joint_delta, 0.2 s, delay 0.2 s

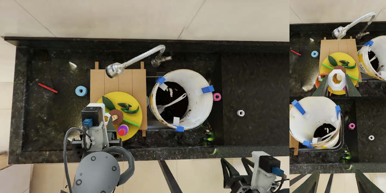R joints -25 68 62 -51 -14 -21, 288 -321 260, 57 -1 -82, -1 -100 0, 68. L joints -27 97 94 -46 -18 -19, 426 72 315, 69 0 -72, -1 -100 -1, 30. Camera 459 -10 692, 8 -7 -99, -1 -100 6

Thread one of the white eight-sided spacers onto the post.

R500500500500500500499 L491493470526492489470
